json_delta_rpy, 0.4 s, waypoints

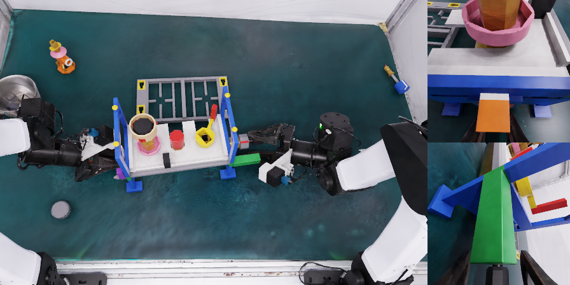R 312 -110 52, 31 91 -26, 50 8 86, 58. L 280 204 37, 13 -80 -58, -99 -15 -1, 21. Camera -14 21 724, 44 -5 -90, -2 -100 5

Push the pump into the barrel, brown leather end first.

{"right": {"position": {"x": -2.6, "y": -3.3, "z": 3.6}, "rotation": {"roll": -0.3, "pitch": -0.6, "yaw": 0.4}, "grip": 0.64}, "left": {"position": {"x": -0.4, "y": -0.6, "z": -0.1}, "rotation": {"roll": -0.3, "pitch": 0.0, "yaw": 0.0}, "grip": 0.00}}
